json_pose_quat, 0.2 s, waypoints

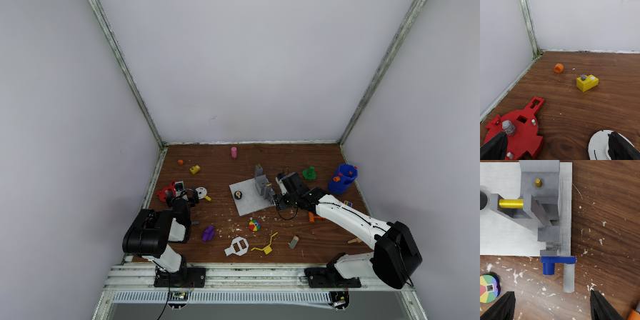R 290 -124 122, 47 20 -86, 32 -95 -4, 71. L 353 346 98, 94 28 -21, 26 -96 -10, 94. Camera -130 49 910, 64 2 -77, 0 -100 -2
{"right": {"position": [0.290, -0.124, 0.122], "rotation": [0.064, -0.952, -0.152, -0.258], "gripper": 0.071}, "left": {"position": [0.353, 0.346, 0.098], "rotation": [0.122, -0.775, -0.072, -0.616], "gripper": 0.094}}

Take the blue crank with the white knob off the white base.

{"right": {"position": [0.288, -0.126, 0.118], "rotation": [0.061, -0.954, -0.152, -0.251], "gripper": 0.070}}
